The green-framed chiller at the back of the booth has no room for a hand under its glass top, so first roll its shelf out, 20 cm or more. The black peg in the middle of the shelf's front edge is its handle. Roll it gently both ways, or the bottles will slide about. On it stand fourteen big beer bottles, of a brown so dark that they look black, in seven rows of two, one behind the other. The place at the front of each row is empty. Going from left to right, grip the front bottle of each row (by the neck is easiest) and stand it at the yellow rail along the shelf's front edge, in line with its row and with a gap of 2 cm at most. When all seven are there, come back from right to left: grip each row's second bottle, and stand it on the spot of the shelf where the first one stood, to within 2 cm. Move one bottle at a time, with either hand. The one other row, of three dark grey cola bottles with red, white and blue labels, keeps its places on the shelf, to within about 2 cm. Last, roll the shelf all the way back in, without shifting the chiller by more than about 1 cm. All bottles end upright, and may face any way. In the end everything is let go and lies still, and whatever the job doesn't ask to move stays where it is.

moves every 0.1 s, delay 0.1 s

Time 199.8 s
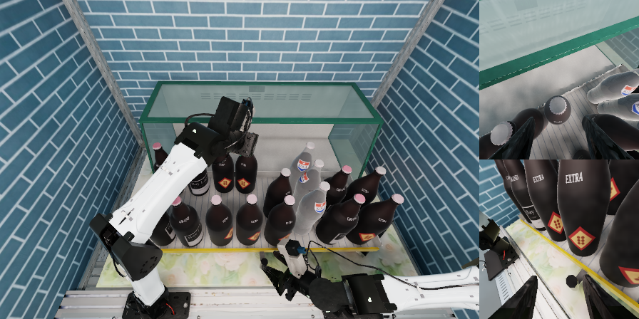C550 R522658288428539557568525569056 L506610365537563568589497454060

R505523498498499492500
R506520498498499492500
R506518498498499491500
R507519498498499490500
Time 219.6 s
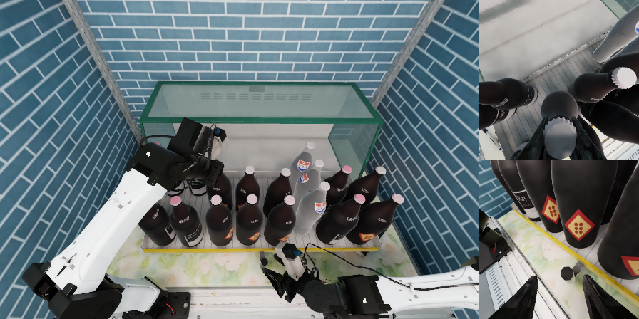C550 R523664288431546556570521568056 L484619342533578553586499448029

L505487509507500496490
L506493507505500497490
L507499505504501498490
L507503507502501499490
L508506508500501500490
L508507510499500500490
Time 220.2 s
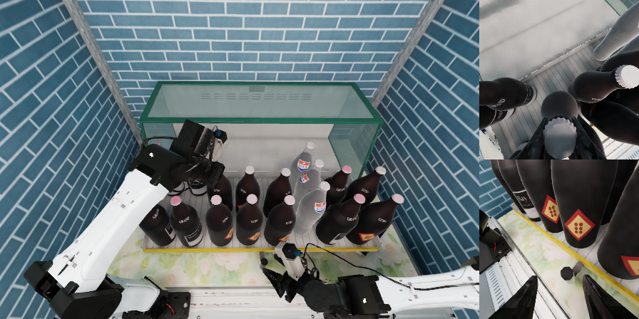C550 R523664288431546556570521568056 L484622342532579552585499448029

L508510511498500501490
L507510510498500501490
L506508509498500501490
L501510501497500502490
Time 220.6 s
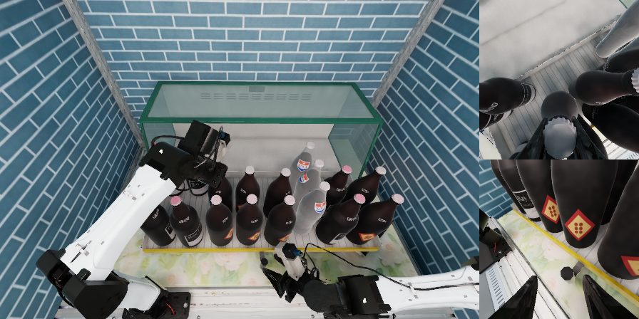C550 R523664288431546556570521568055 L485626344531582549585499448029

L496518495495500503490
L491528486491500505490
L486537477487500507490
L487537478487500507490
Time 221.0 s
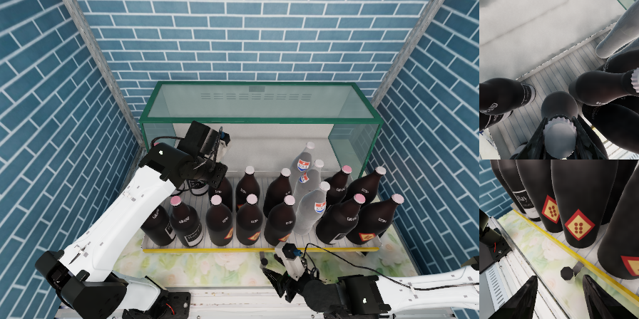C550 R523664288431546556570521568055 L485626343531581550585499448029

L488536480486500508490
L489536482485500508490
L490536483484500508490
L490536482485500508490
